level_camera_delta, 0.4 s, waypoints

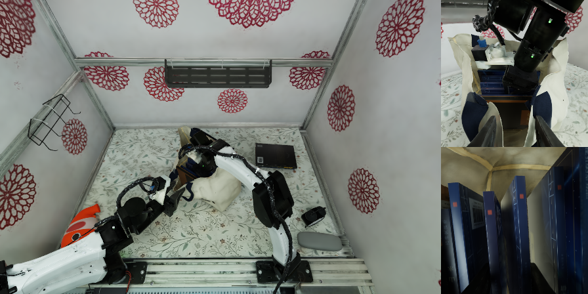R -79 750 493, -28 92 28, 64 -4 77, 40. L -155 662 361, 56 17 81, 82 1 -57, 43. Camera 881, 0 77 64, 100 0 0

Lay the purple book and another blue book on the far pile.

R498500498498498501486 L500500500500500500457
